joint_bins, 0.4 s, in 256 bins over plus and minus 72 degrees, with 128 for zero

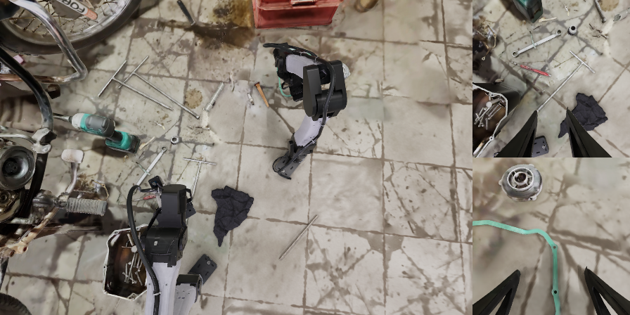R joints -38 99 54 -48 36 94, 150 -552 38, -39 -44 -81, -76 65 1, 90. L joints -52 74 72 -67 -14 -30, 204 118 202, 41 -12 -90, -32 -95 -1, 39. Camera 45 11 964, 14 -16 -98, -77 -64 0

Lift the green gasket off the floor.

129 129 127 129 128 130 142 128 128 128 128 128 128 111
